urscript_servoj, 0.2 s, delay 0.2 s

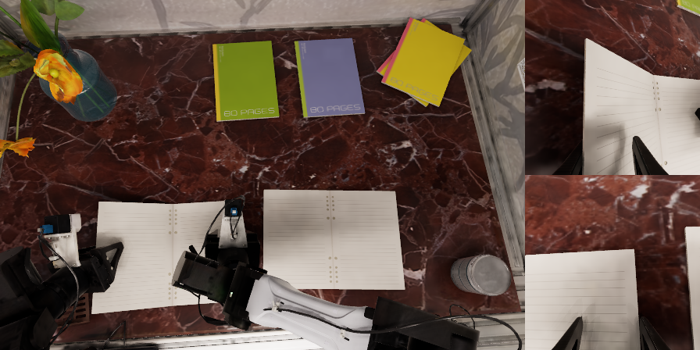R joints 68 117 70 -22 32 66, 239 58 17, 60 9 -80, -2 -99 -12, 53. L joints 19 50 19 -27 29 3, 220 290 64, 59 -32 -75, -1 -92 38, 40. Camera 154 8 758, 27 -3 -96, -6 -100 2
servoj([1.1912, 2.0494, 1.2179, -0.3852, 0.5553, 1.1458]) # right
rq_move(113) # right
servoj([0.3244, 0.8676, 0.3287, -0.4775, 0.4999, 0.0553]) # left
rq_move(149) # left

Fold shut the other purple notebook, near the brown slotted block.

servoj([1.1989, 2.0591, 1.2296, -0.3400, 0.5051, 1.1461]) # right
rq_move(111) # right
servoj([0.3186, 0.8585, 0.3364, -0.4741, 0.5027, 0.0499]) # left
